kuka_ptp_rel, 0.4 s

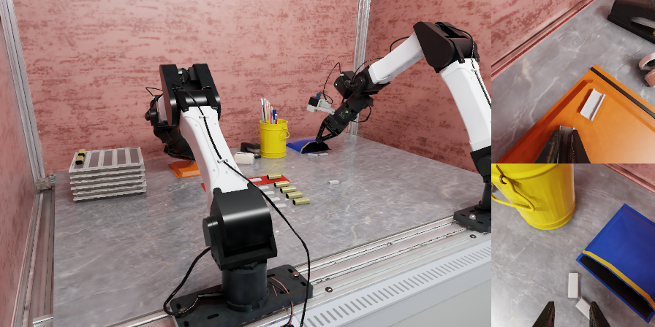R joints -1 124 91 -24 -26 -32, 529 -237 64, 49 41 -77, 63 -77 -1, 34. L joints -3 151 125 -23 33 34, 627 166 28, 50 -58 -64, -77 -64 -2, 14. Camera -370 485 360, 85 -42 -32, -44 -90 0

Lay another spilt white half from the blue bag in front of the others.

R: PTP_REL {A1 1.35, A2 3.25, A3 0.19, A4 3.64, A5 0.74, A6 1.33}
R: GRIP(34.2)
L: PTP_REL {A1 0.01, A2 -1.88, A3 1.95, A4 -3.79, A5 -0.07, A6 0.00}
L: GRIP(7.6)
